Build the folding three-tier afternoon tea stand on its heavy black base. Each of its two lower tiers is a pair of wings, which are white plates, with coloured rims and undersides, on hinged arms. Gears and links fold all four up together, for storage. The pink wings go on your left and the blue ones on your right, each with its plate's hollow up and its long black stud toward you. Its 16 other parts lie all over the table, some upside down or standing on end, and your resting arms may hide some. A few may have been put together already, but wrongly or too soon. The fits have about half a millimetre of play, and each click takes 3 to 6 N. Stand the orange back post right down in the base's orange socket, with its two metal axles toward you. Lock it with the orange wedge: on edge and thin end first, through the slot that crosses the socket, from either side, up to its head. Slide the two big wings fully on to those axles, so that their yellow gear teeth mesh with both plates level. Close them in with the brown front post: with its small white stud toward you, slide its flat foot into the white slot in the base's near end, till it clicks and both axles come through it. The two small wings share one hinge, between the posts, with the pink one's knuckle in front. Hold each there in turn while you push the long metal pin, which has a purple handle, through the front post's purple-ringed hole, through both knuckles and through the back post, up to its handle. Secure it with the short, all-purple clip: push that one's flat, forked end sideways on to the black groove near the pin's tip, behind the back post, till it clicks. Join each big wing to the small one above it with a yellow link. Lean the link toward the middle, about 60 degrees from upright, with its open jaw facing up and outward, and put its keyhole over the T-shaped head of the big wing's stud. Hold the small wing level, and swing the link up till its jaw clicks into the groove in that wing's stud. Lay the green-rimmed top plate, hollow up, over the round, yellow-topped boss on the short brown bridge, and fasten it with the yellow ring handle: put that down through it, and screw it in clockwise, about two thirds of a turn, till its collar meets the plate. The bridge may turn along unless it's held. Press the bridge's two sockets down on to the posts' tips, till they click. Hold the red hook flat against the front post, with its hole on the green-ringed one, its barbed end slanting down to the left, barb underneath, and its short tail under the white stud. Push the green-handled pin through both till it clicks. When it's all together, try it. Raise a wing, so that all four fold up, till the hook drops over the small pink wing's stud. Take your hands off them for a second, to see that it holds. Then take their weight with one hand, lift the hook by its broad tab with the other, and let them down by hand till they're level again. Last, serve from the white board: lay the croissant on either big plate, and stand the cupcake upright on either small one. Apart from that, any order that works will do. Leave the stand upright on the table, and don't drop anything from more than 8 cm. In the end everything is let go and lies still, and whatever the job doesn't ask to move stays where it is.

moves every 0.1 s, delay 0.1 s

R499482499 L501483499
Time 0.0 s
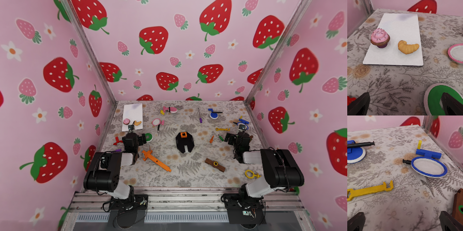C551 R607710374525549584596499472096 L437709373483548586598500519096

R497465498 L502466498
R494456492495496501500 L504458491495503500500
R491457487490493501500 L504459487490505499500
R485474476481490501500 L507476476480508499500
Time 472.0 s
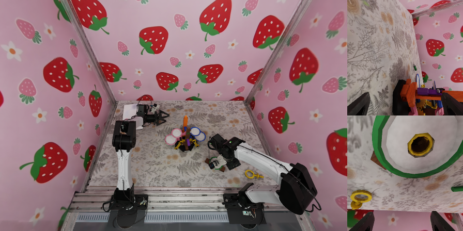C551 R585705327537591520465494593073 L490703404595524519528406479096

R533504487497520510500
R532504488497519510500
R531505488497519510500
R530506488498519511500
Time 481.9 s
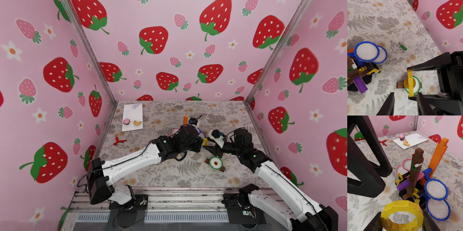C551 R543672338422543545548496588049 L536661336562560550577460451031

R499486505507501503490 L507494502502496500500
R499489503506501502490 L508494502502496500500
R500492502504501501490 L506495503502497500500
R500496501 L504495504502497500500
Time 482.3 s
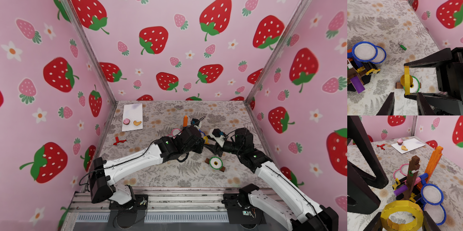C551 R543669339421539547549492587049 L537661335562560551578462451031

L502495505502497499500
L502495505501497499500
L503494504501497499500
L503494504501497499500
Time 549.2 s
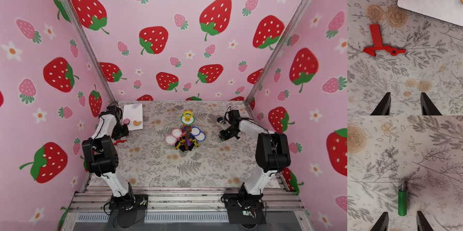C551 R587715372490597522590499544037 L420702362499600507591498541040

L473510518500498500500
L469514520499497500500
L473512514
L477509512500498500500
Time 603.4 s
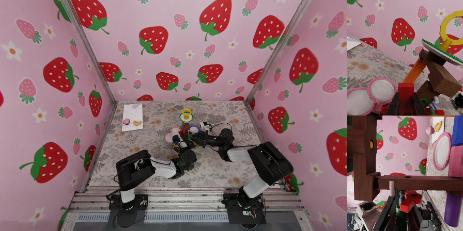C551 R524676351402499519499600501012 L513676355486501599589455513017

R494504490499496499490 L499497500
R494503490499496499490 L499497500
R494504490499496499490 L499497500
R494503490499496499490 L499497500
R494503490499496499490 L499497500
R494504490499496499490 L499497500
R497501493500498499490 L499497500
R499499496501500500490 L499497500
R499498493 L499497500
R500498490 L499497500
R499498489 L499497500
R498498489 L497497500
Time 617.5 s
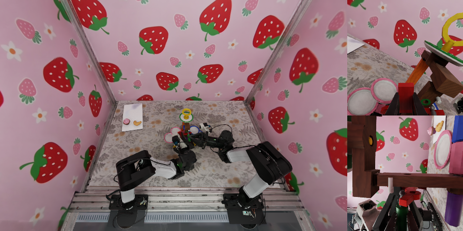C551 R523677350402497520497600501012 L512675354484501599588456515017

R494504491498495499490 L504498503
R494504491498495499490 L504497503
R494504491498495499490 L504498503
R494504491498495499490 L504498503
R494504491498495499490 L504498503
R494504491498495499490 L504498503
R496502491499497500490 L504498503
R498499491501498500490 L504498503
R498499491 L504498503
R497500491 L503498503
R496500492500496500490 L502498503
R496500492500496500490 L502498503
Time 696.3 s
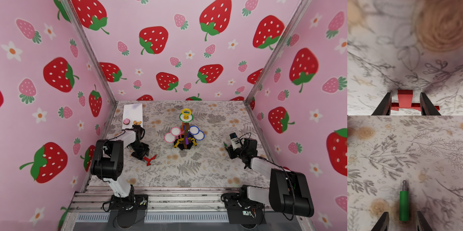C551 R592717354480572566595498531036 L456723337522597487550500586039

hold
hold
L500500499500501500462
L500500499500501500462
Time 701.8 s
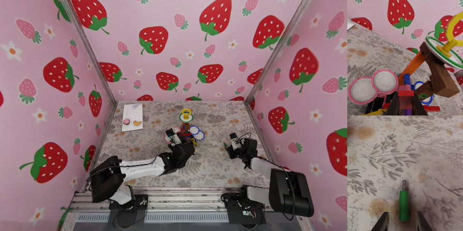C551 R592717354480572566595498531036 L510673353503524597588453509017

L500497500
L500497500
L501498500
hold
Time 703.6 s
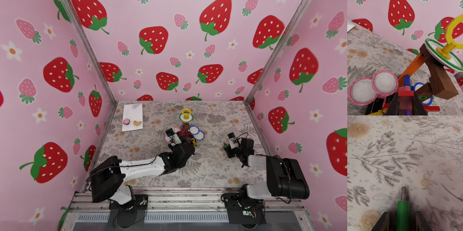C551 R591723358479571567595499531036 L510672353502523597588453509017

R500501503
R500501502
R500501502
hold
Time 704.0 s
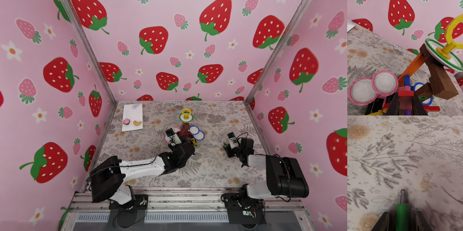C551 R591723359479571567595499531036 L510672353502523597588453509017

hold
R500501500499501500464
R500501499499501500464
R500500499499501500486
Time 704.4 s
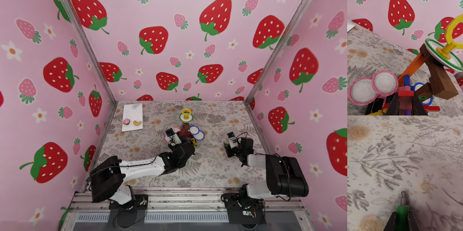C551 R591723359479571567595499532014 L510672353502523597588453509017

R501500499499501500488
R500500499500501500488
R500500499500500500488
hold
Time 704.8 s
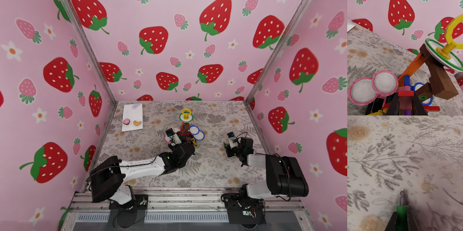C551 R590723359479571567595499531013 L510672353502523597588453509017

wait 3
R499489499 L499500503
R498478499 L499499506
R486470497499501507490 L499499508
R473465498499501515490 L500499510
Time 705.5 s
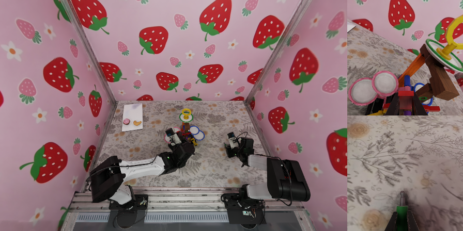C551 R591721357480573566595499530013 L509672354501523597588453510017

R474474499499501515490 L502501508500502500490
R469478496497502519490 L503501506
R464476495497502522490 L503502505500503501490
R466474499499501520490 L503502505
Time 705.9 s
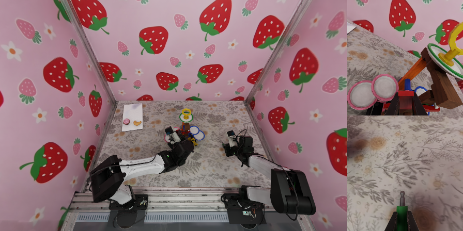C551 R583715355473573563595512527013 L509671356501523597587452510017

R464469500500502522490 L503502504
R462467500500503524490 L503502503
R465470500501502521490 L503502502
R463468500501502523490 L502502502
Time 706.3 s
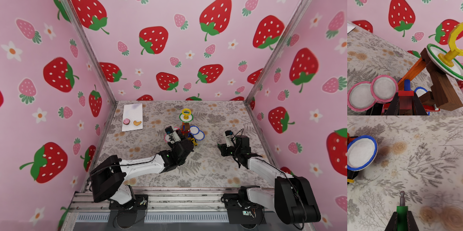C551 R573710352462569561593529524013 L509671356501523597587452510017

R462468500500502524490 L502502502
R465470500500502522490 L502502502
R463466500501502523490 L501503501
R461463501501503525490 L501503500
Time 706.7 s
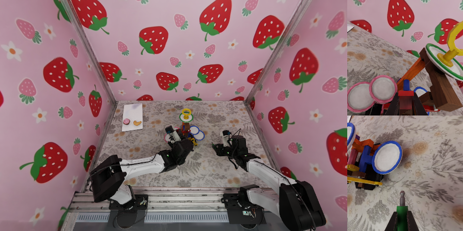C551 R564706350452565559587546519013 L509671357503523597588453509017

R466465502503502522490
R465463502503503523490
R463462501502504525490 L499502500
R467466501503503522490 L499502500
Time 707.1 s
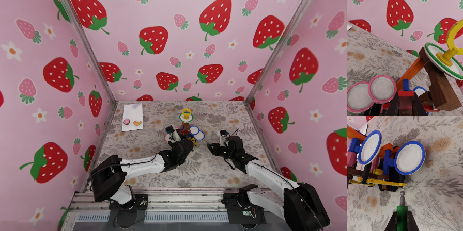C551 R553700347443558558577562515013 L510671357503523597588453508017

R467465501502504523490 L499502500
R466465501502505524490 L499502500
R469466501503504522490 L499502500
R468464501502505523490 L499502500
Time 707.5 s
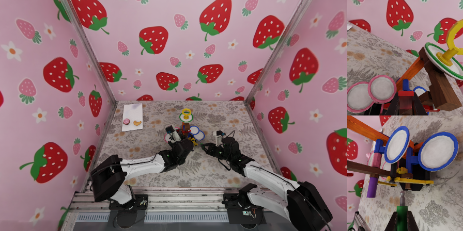C551 R542694345434549557565575511013 L510671357503523597588453508017

R467463502501506525490 L499501500
R471467502502506522490 L499501500
R471466502502505523490 L499501500
R475466503502506522490 L499501499
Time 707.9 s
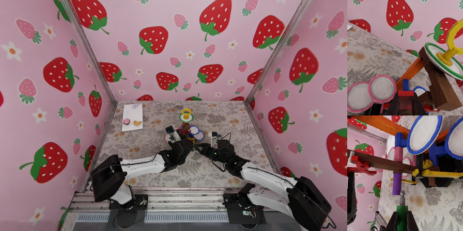C551 R532689342428539557551586506013 L510671357503523597588453508017

R474467502502505522490 L499501499
R481470503503504518490
R485470508504505516490
R487471510505504515490
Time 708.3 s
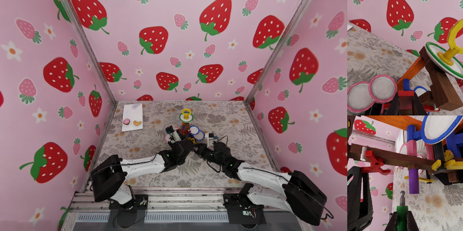C551 R526686341425532559539592501013 L510672357503523597588453508017

R487472510505503513490
R489472512506502512490
R492470514507501510490
R493470515508501509490
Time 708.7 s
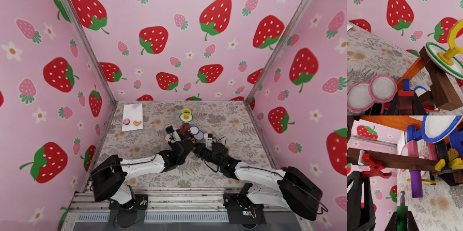C551 R524686342426529560535594497013 L510672357503523597588453508017

R493471515508500508490
R494472515507500508490
R494473514507499507490
R494473510507499507490
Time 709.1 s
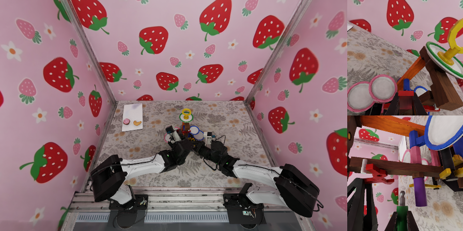C551 R523685346427528562534594497013 L510672357503523597588453508017

R494474507507498507490
R494476505507498507490
R494476505507498507490
R494476505507498507490
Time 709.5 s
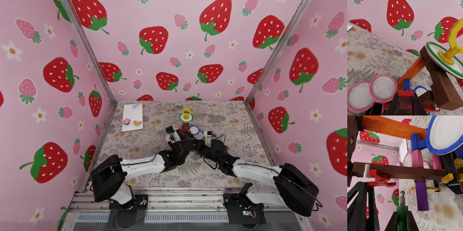C551 R523684346427528562533594497013 L510672357503523597588453508017

R494477505507498506490
R495478505506499506490
R496483503505499504490
R498490501503499503490
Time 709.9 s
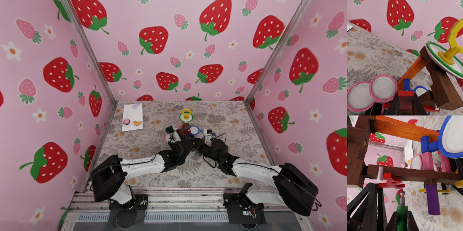C551 R522680348425522562529596501013 L510672357503523597588453508017

R500497500
R500500500
R500502500
R500503500
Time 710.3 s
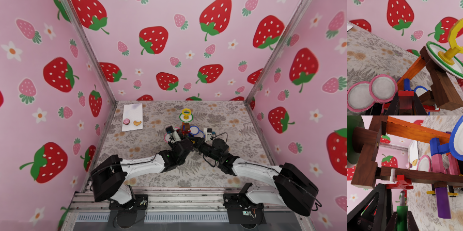C551 R521678348424519562527596504013 L510672357503523597588453508017

R501503500
R501503500
R501502500
R500502499
R500502499
R500502499
R500502500
R499502501499501499490
R499502501
R500502501
R500501502
hold
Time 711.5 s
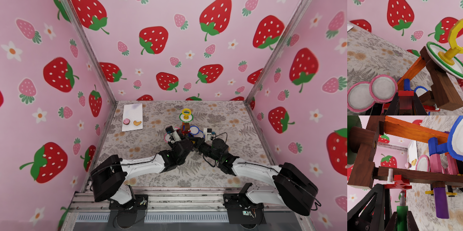C551 R521678348424519562527596503013 L509672357503523597588453509017

hold
hold
hold
hold
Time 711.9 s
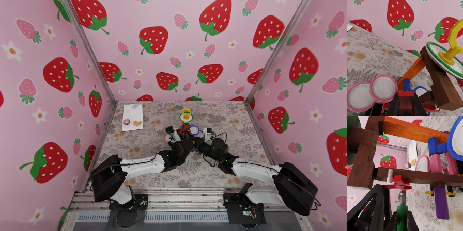C551 R521678348424520562527596503013 L509672357503523597588453509017

hold
R501500501
R501500502500501500490
R501500502
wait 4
R501500501501501499490
hold
hold
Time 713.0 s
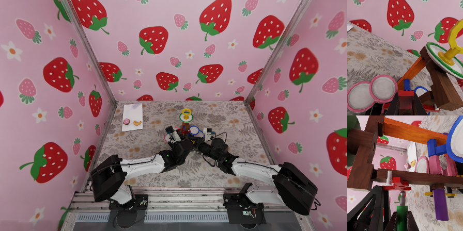C551 R522678349425520563528596502013 L509672357503523597588453509017

hold
hold
hold
R500499501
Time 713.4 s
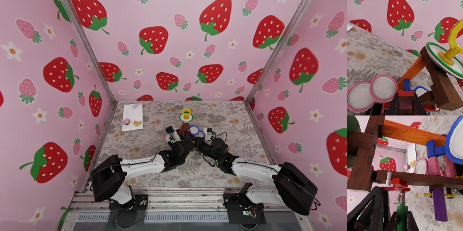C551 R522678349425520564528596502013 L509672357503523597588453509017

R499499503
R499499503
R499501503
hold
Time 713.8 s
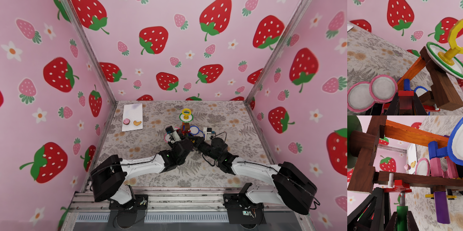C551 R521678350426520564529596503013 L509672357503523597588453509017

hold
hold
hold
R500499501
R499499501
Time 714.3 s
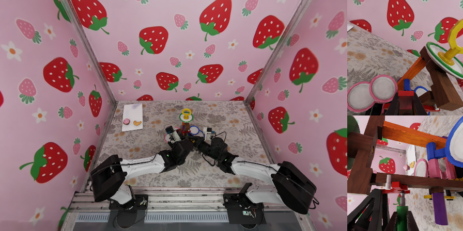C551 R522679350426521564529596503013 L509672357503523597588453509017

R498499504
R499499506
R499499507
R500500509
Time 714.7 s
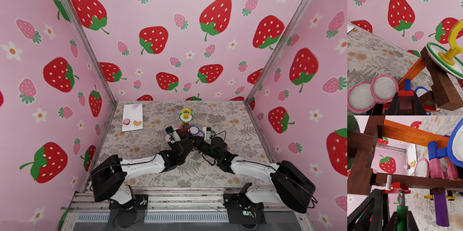C551 R521678350425520562529596503013 L509672357502523597588454509017

R500500509
R501499508 L502500500
R502499507 L502500500
R503499507 L503500500
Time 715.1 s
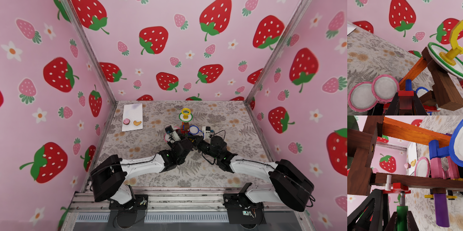C551 R520679351424520561528596503013 L508672357501523597588454510017

R503499507 L503500500
R503499507 L503500500
R502499506 L503500500
R503499507 L502500500
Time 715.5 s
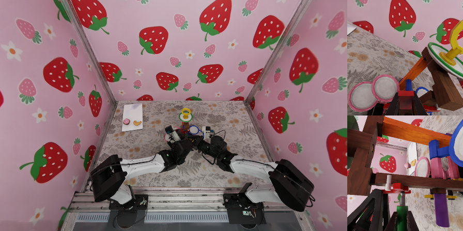C551 R520679351423520561528596503013 L508672357501523597588454510017

R503499506
R503499506
R503499506
R503499506
R503499506
R501500503500502500490
R500500500500501500490
R499501497500500500490
R499501497
R501501495
R503500493500502500490
R505499491500503500490
R505500492
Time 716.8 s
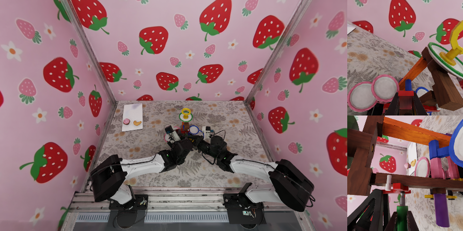C551 R520678351424520562528596503013 L508672357501523597588453510017

R504501492
R502504492 L498502499
R502505492 L498502499
R502505492 L498502499
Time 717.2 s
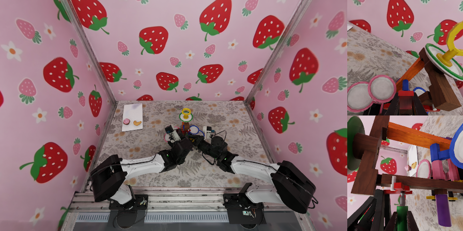C551 R521677351425519564528596504013 L509671357503522597587451508017

R502505492 L498502499
R501504493 L498502499
R501503495 L496501500
R501502498 L496500501
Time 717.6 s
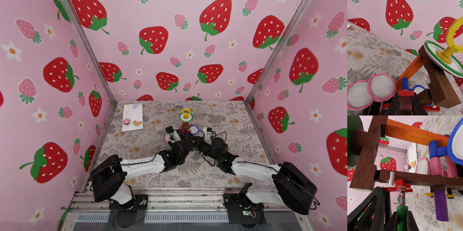C551 R521678349425520563528596504013 L510672357504523597588452508017

R501502499 L496499501
L497499501
L497498501
L497498501
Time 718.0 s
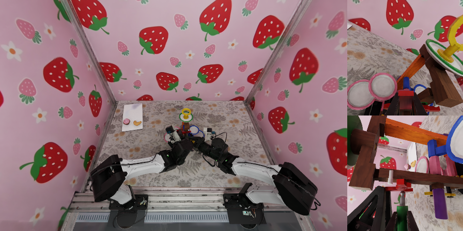C551 R522678349425520563528596503013 L510672357504524597588453508017

L497498501
L498498501
L499498501
hold
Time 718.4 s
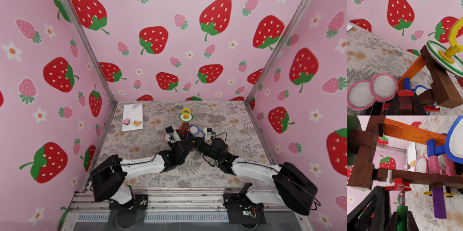C551 R522678349425520563528596503013 L509672357503523597588453509017

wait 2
R499500502
R498500504
R498500505
R498500506
R498500507
